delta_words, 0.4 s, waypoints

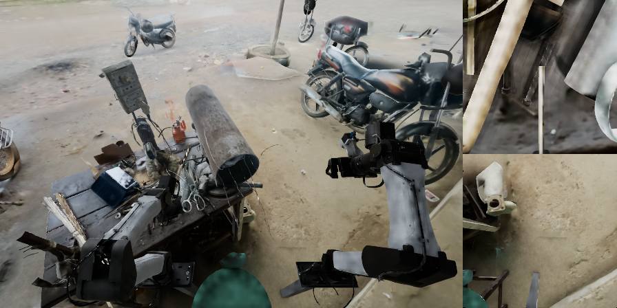R 389 548 395, -3 90 44, 100 2 3, 95. L -268 787 339, -6 98 18, 92 -1 39, 2. Camera 850, -1 75 66, 100 2 0

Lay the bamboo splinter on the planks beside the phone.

R right 0 L left 151 up 23 away 3 tipnear 1 ccw 17 close 2
